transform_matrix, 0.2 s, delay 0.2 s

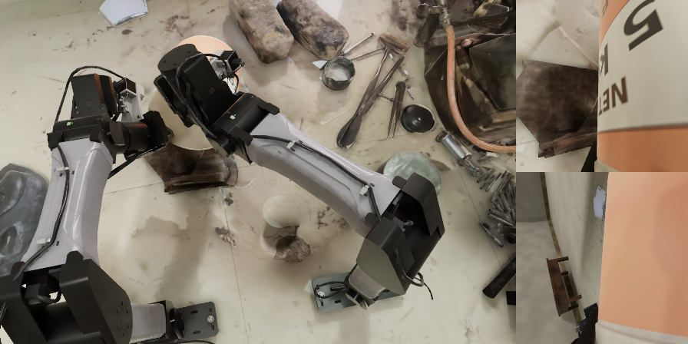R 430 103 267, 76 42 -49, -41 -26 -87, 6. L 384 141 152, 37 -43 -82, 2 -88 47, 6. Camera 41 11 787, 33 -7 -94, -20 -98 0
right matrix: 0.496 -0.413 0.764 0.430 -0.868 -0.260 0.423 0.103 0.024 -0.873 -0.488 0.267; gripper: 0.006
left matrix: 0.928 0.019 0.372 0.384 0.192 -0.881 -0.432 0.141 0.320 0.473 -0.821 0.152; gripper: 0.006

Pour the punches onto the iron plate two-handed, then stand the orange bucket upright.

right matrix: 0.328 -0.038 0.944 0.459 -0.906 -0.295 0.303 0.124 0.267 -0.955 -0.132 0.276; gripper: 0.000
left matrix: 0.750 -0.285 0.597 0.482 0.154 -0.803 -0.576 0.146 0.644 0.523 -0.559 0.149; gripper: 0.000
